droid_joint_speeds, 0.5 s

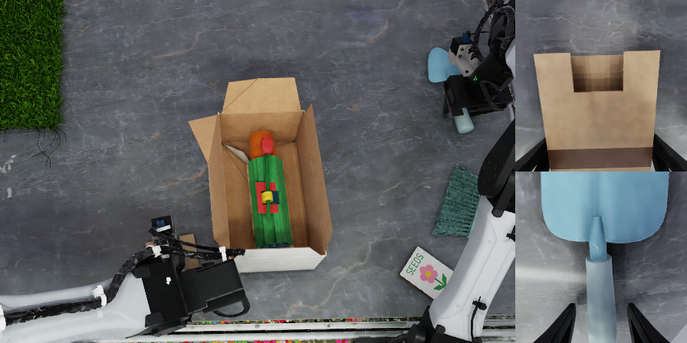R joints -17 137 117 -70 0 -25, 443 -445 19, 0 -1 -100, 13 -99 1, 54. L joints -72 89 46 -44 -15 -82, 119 82 15, 26 3 -96, 18 -98 2, 92. Camera 0 -2 850, 36 -6 -93, -2 -100 5

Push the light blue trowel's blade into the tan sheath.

[0.00, 0.00, 0.00, 0.00, 0.00, 0.00, 1.00, 0.00, 0.01, 0.01, -0.01, -0.01, 0.01, 0.58]
